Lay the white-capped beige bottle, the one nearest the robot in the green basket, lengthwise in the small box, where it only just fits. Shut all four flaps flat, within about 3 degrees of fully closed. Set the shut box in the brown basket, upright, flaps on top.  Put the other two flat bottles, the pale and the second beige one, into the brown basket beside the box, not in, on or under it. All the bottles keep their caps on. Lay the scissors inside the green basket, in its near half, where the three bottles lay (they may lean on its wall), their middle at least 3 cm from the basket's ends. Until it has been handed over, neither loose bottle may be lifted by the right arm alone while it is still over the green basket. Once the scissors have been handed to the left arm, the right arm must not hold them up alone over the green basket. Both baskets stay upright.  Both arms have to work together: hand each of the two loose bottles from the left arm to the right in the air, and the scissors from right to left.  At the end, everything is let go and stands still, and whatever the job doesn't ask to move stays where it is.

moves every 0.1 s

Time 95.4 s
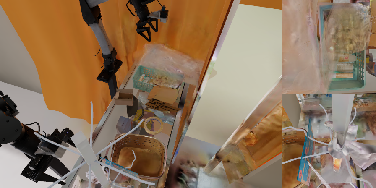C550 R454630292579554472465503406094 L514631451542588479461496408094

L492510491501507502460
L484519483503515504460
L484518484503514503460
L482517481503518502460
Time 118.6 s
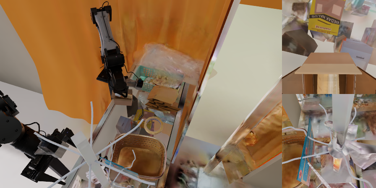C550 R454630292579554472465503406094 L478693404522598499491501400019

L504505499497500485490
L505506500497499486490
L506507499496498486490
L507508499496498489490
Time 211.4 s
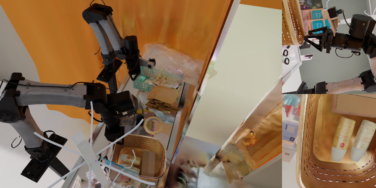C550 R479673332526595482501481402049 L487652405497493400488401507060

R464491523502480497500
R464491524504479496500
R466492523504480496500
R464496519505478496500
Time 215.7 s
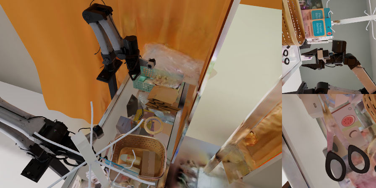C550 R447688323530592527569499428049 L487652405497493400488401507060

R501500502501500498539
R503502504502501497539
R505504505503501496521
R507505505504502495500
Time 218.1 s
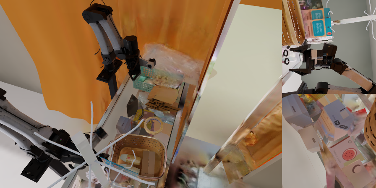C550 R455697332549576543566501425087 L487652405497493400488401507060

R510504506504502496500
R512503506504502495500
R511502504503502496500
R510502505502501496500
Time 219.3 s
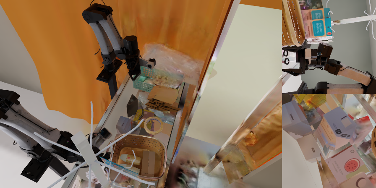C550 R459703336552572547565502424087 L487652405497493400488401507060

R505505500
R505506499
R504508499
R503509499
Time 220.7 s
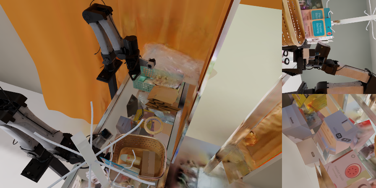C550 R461705337553569549566502425087 L487652405497493400488401507060

R492499498
R491499500
R491499501
R491498500
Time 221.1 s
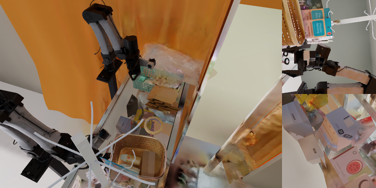C550 R458705336553570549566502425087 L487652405497493400488401507060

R491498501
R490499501
R490499502
R490499501
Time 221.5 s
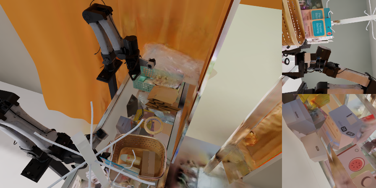C550 R456704336553569548566502425087 L487652405497493400488401507060

R490499502
R490500502
R489500502
R489500502
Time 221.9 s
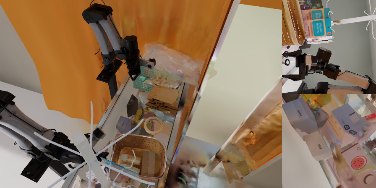C550 R453704337554569548566501425087 L487652405497493400488401507060

R491500498497498503500
R492501495494495506500
R495501493493495507500
R496501490490494508500
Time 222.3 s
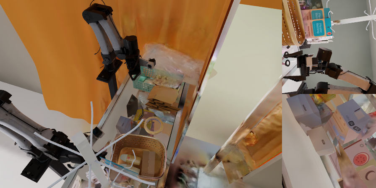C550 R451703336549572549570501428087 L487652405497493400488401507060

R495503488488493510500
R495504489489494509500
R494504488488493510500
R492504488487493510500
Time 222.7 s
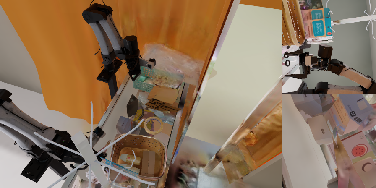C550 R450703333540580544574500433087 L487652405497493400488401507060

R494503488488494509500
R494503489487493510500
R493504489487492511500
R493503490488493510500
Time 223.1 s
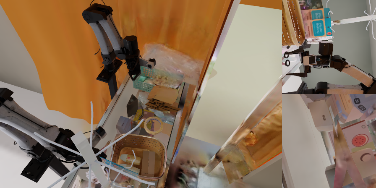C550 R450703331531587539579499439087 L487652405497493400488401507060

R493503488487493510500
R492503488487492510500
R493502489488493510500
R493502488487493510500
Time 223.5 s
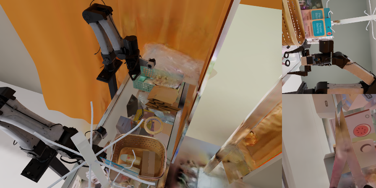C550 R449703328522592532583500444087 L487652405497493400488401507060

R493501487486492510500
R493501488488493509500
R493503488488493509500
R493505488488493509500
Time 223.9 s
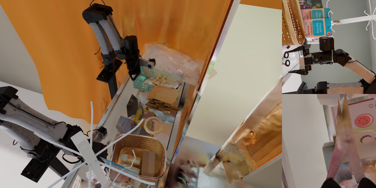C550 R448703325514596524587500450087 L487652405497493400488401507060

R494508491490495508500
R494509492493497506500
R493512494495499505500
R492514494496499505500
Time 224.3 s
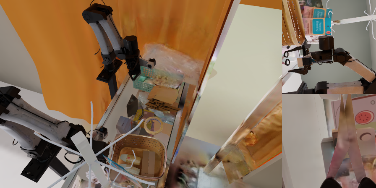C550 R449703324512597521589499454087 L487652405497493400488401507060

R500500500500500500500
R500500500
hold
hold
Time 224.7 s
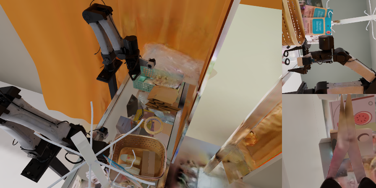C550 R450703324513597520589498454087 L487652405497493400488401507060

R497501501
R497503503
R495504506501500503500
R493505509502500504500
R491506511502500505500
R489507512503501506500
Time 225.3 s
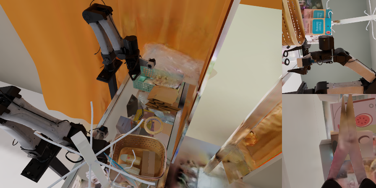C550 R450703326513597521589498455087 L487652405497493400488401507060

R487506513503501508500
R485507514503502509500
R485507511503502509500
R483506511503502509500
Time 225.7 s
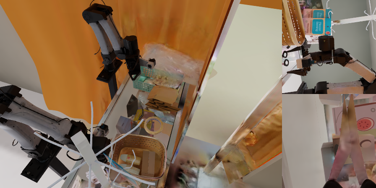C550 R450703328512597522589499455087 L487652405497493400488401507060

R481506511504502510500
R481506511504501510500
R479505512504501511500
R477504512504501512500
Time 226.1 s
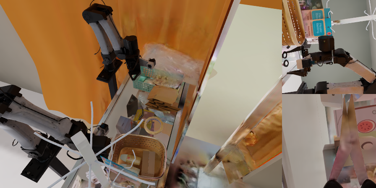C550 R450703329511597523589500455087 L487652405497493400488401507060

R478504511503501512500
R479504509503501511500
R481505507502502510500
R482505505502502510500
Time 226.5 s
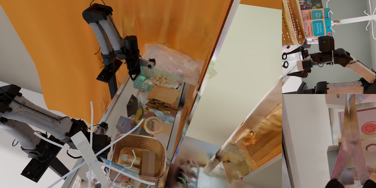C550 R449703331510597524589503455087 L487652405497493400488401507060

R482505505502502509500
R500500500500500500500
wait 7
R497500502500500501500
R494501503501500502500
R494501504
R491501505501500503500
R488501507502500504500
R488503507502500504500
